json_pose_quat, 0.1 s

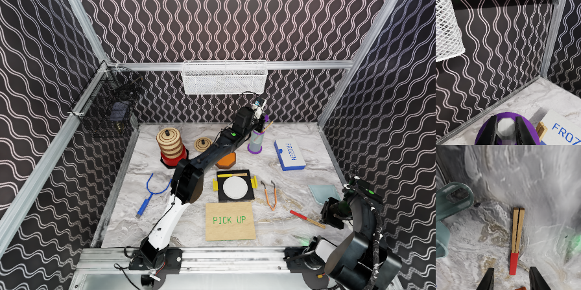R 138 -369 68, 11 14 -98, -89 46 -4, 32. L 547 -147 264, 76 -62 -17, -63 -77 0, 18. Camera -124 53 879, 62 1 -78, 0 -100 -1
{"right": {"position": [0.138, -0.369, 0.068], "rotation": [0.083, -0.521, 0.849, 0.029], "gripper": 0.032}, "left": {"position": [0.547, -0.147, 0.264], "rotation": [0.216, 0.721, -0.257, 0.607], "gripper": 0.018}}

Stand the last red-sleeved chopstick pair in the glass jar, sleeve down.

{"right": {"position": [0.132, -0.370, 0.064], "rotation": [0.070, -0.513, 0.854, 0.042], "gripper": 0.034}, "left": {"gripper": 0.014}}
